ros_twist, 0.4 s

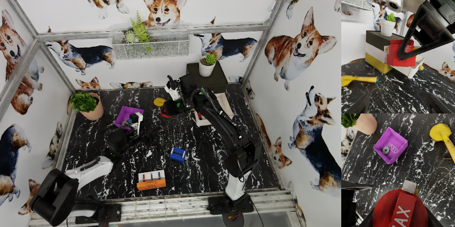R 379 -40 261, 31 55 -78, 45 -80 -39, 56. L 329 35 229, 62 -78 -2, -76 -61 23, 77. Camera -110 -26 954, 56 -3 -83, -6 -100 -1

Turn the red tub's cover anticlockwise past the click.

right_twist: {linear: {x: 0.000, y: -0.001, z: 0.002}, angular: {x: 0.00, y: -0.01, z: 0.00}}
right_gripper: {position: 0.043}
left_twist: {linear: {x: 0.027, y: -0.035, z: 0.003}, angular: {x: -0.01, y: 0.00, z: -0.01}}
left_gripper: {position: 0.076}
